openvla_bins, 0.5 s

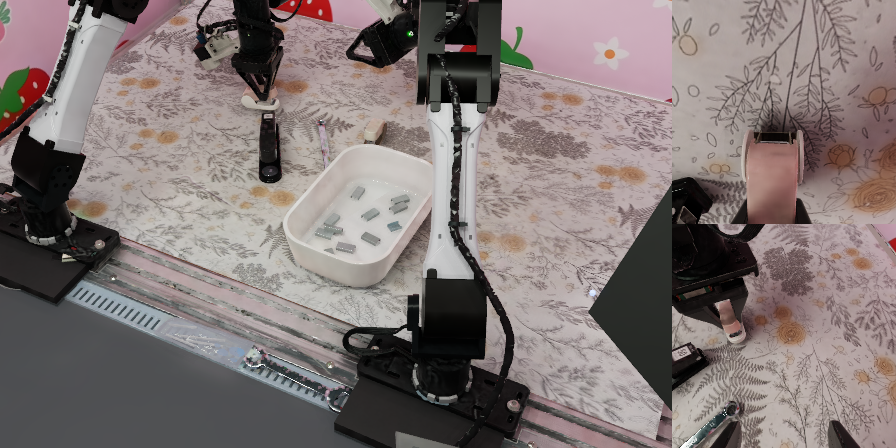R 44 -294 1268, -68 8 73, 59 -54 60, 49. L -127 -239 1356, 7 72 69, 25 -69 68, 22. Camera 795, -2 -73 -69

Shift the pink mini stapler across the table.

128 128 128 128 128 128 127 128 128 128 129 128 128 106
